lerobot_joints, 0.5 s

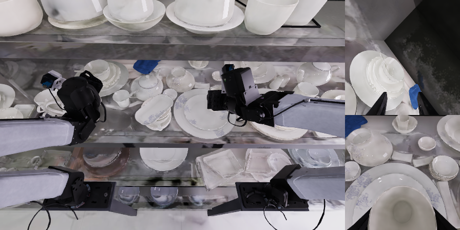R joints 34 75 38 -7 21 21, 326 -160 124, 77 10 -64, 9 -99 -4, 72. L joints -13 72 17 48 -37 -51, 352 330 187, 91 40 -9, 33 -61 72, 44. Camera -77 21 566, 58 -1 -81, 0 -100 1
{"right_j1.pos": 34.4, "right_j2.pos": 74.7, "right_j3.pos": 38.3, "right_j4.pos": -6.5, "right_j5.pos": 20.7, "right_j6.pos": 20.7, "right_grip.pos": 76, "left_j1.pos": -13.2, "left_j2.pos": 72.0, "left_j3.pos": 17.4, "left_j4.pos": 48.2, "left_j5.pos": -37.0, "left_j6.pos": -50.8, "left_grip.pos": 46}

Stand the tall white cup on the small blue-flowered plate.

{"right_j1.pos": 35.0, "right_j2.pos": 80.3, "right_j3.pos": 37.4, "right_j4.pos": -0.7, "right_j5.pos": 22.2, "right_j6.pos": 20.3, "right_grip.pos": 69, "left_j1.pos": -11.2, "left_j2.pos": 78.4, "left_j3.pos": 20.3, "left_j4.pos": 56.3, "left_j5.pos": -36.4, "left_j6.pos": -51.4, "left_grip.pos": 46}
